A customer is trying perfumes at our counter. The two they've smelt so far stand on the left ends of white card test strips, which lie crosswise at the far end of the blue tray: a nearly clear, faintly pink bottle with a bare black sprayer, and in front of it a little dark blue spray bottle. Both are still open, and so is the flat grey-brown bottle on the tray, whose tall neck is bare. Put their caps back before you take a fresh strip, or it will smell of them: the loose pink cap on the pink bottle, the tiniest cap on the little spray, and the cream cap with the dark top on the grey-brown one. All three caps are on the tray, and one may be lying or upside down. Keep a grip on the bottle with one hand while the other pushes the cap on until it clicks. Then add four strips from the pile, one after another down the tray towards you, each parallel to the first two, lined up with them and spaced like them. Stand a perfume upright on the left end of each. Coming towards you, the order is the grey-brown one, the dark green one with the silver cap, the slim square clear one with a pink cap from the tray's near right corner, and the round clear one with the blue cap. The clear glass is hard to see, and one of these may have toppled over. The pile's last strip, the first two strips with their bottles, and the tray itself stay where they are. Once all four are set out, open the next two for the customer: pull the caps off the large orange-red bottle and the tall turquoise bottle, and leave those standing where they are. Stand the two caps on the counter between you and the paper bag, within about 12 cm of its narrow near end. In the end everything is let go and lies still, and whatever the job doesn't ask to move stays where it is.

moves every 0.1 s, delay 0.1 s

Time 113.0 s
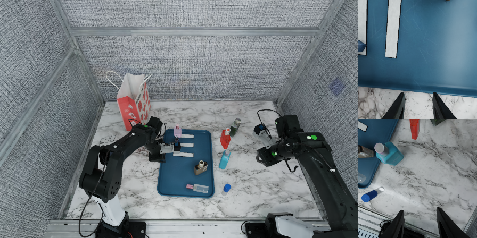C551 R584675338486594532591499542044 L480710354527596502506501400038

L452496508499501507500
L452495510499501506500
L452496511499501506500
L453499509498500506500
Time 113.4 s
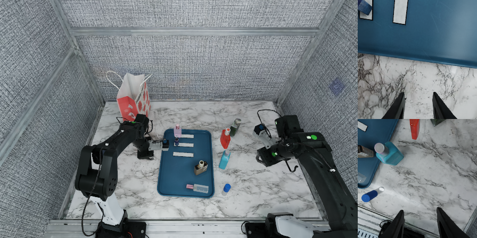C551 R584675338486594532591499542044 L467710357522597503508502400038

L453501507497501506495
L453500508496501506495
L453499509496500506500
L453499508496500506500
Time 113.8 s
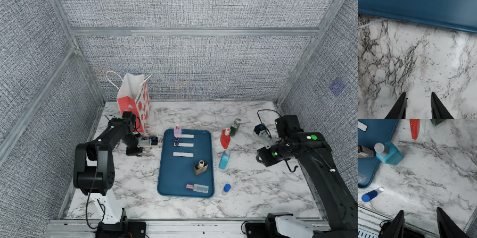C551 R584675338486594532591499542044 L451710362516599504512502401034

L453500506496500506500
L453500505496500505500
L453500506496500505500
L453500506495500505500
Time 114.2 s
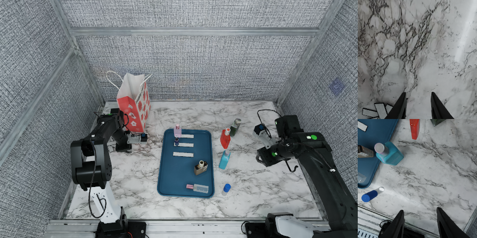C551 R584675338486594532591499542044 L438710366511599504514502401034

L454500506495500505500
L454500504495500504500
L453500503495500504500
L454500502494500504500
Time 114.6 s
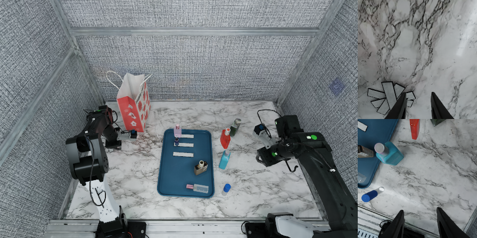C551 R584675338486594532591499542044 L422711371506600504517503402034

L454501503494499504500
L455501503494499503500
L455502502494499503500
L468501498494500502500
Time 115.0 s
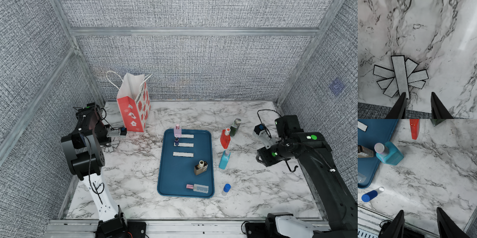C551 R584675338486594532591499542044 L407711376501600503520503402034

L472502497495500501500
L475503497495500501500
L473504500496499501500
L474505498495499501500
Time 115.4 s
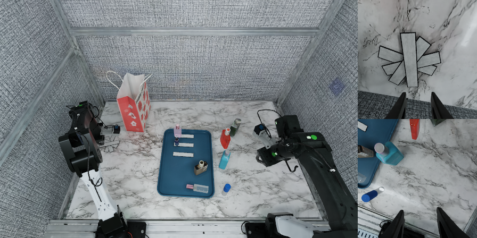C551 R584675338486594532591499542044 L398711379498600503521503402034

L478504496495499500500
L486507494495500499500
L492509493496500499500
L496511492496500498500
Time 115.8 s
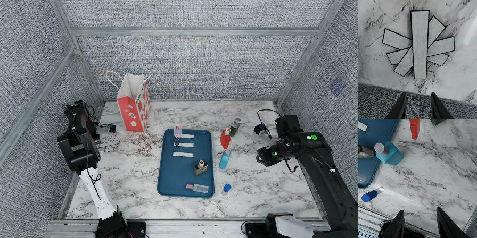C551 R584675338486594532591499542044 L392712381496600502523503403034

L496513493496500498500
L496515494497500498500
L495517494497499499500
L496515494497499499500
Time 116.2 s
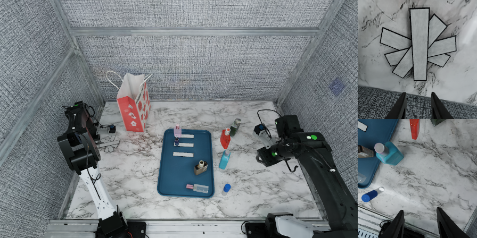C551 R584675338486594532591499542044 L392714381496600502523503403034

L496512494497499499500
L496509494497499499500
L496508493497499498500
L497508493497500498500
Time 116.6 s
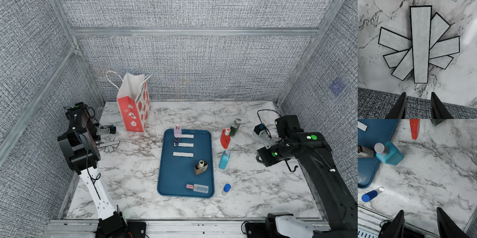C551 R584675338486594532591499542044 L392715381496600502523503403034

L497508493497499498500
L498507493497500499500
L499504495
L501501497
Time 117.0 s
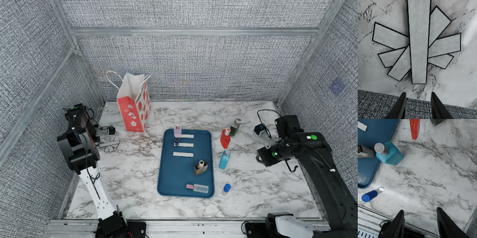C551 R584675338486594532591499542044 L391717380497600501524501403034

L501500498
L501499498
L501499498
hold
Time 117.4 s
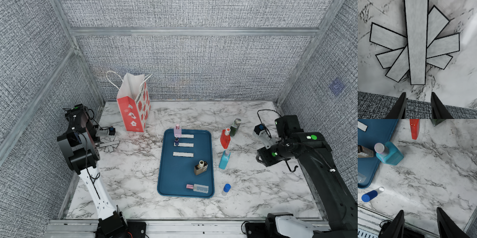C551 R584675338486594532591499542044 L391717380497600500523501403034

hold
hold
hold
hold
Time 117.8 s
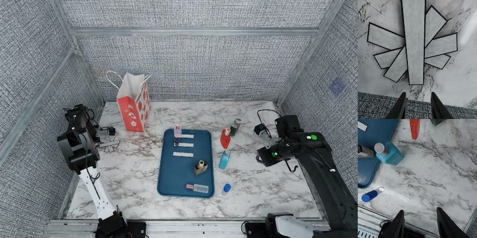C551 R584675338486594532591499542044 L391717379497600499523500403034

hold
L500504501
L500508501
L501508501
L500510503
L499510505
L499509505
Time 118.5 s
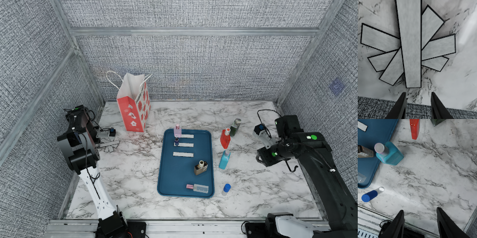C551 R584675338486594532591499542044 L391719378498600498523499403034

L499510504
L499509504
L499508505
L499508505
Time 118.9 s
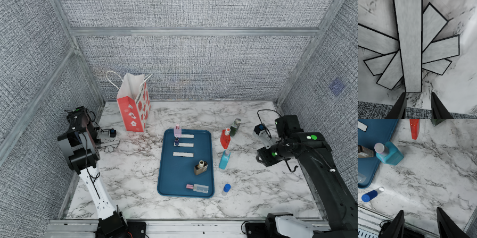C551 R584675338486594532591499542044 L391721378498600498523499403034

L499506505
L499506504
L499504504
L499504503
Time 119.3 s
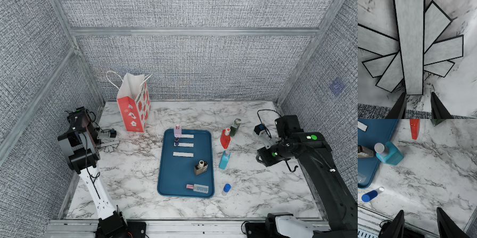C551 R584675338486594532591499542044 L391722378498600498523499403034

L499504503
L500504503
L500502503
L499501503
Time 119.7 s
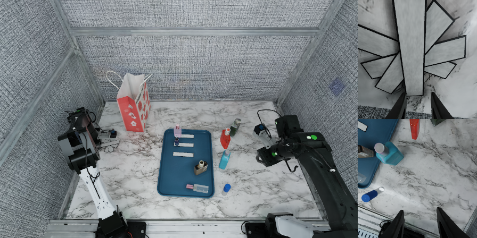C551 R584675338486594532591499542044 L391723379498600499523499403034

hold
hold
hold
hold
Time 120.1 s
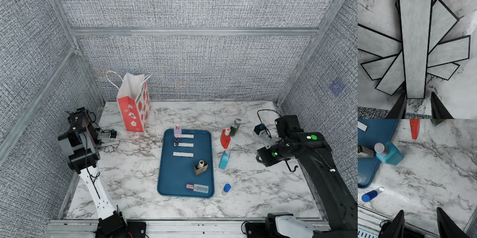C551 R584675338486594532591499542044 L391723379497600499523500403034

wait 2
L500499501500500500495
L500499501500500500495
L500499501500500500494
L500498500500499500494
L500498500500499500494
